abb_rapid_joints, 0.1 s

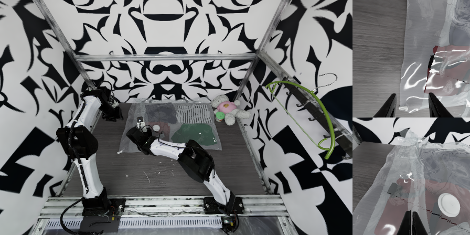R joints 59 128 96 -5 38 27, 397 146 123, 85 23 -48, 23 -97 -5, 1. L joints 4 127 126 -80 9 -4, 463 313 143, 15 -13 -98, 12 -98 15, 43. Camera -54 -57 801, 63 -1 -78, -1 -100 0
T_ROB_R: MoveAbsJ [59.4,127.8,96.5,-5.0,37.6,27.0], vmax, fine, tool0;
T_ROB_R: g_MoveTo 1.3;
T_ROB_L: MoveAbsJ [4.0,126.8,125.7,-79.6,8.5,-3.8], vmax, fine, tool0;
T_ROB_L: g_MoveTo 42.7;

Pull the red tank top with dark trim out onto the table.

T_ROB_R: MoveAbsJ [55.8,116.1,93.0,-3.6,25.6,38.5], vmax, fine, tool0;
T_ROB_R: g_MoveTo 0.0;
T_ROB_L: MoveAbsJ [0.4,123.3,111.8,-68.7,10.4,-2.6], vmax, fine, tool0;
T_ROB_L: g_MoveTo 43.7;
